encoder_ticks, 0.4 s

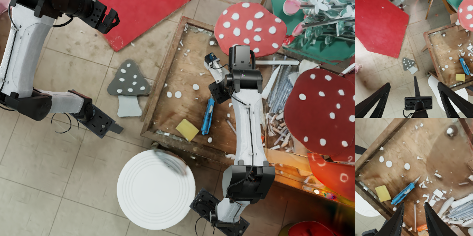R joints 35 117 106 -69 -9 -33, 340 -41 140, 4 23 -97, 93 -37 -5, 41. L joints 12 77 97 -84 7 11, 275 349 309, 44 -2 -90, -1 -100 2, 95. Camera 72 -66 1010, 12 9 -99, 60 -80 0
2442,3382,3253,1258,1944,1678,41,2189,2927,3150,1090,2127,2173,95

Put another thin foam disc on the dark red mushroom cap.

2530,3414,3251,1288,1963,1647,41,2189,2927,3150,1090,2127,2173,95
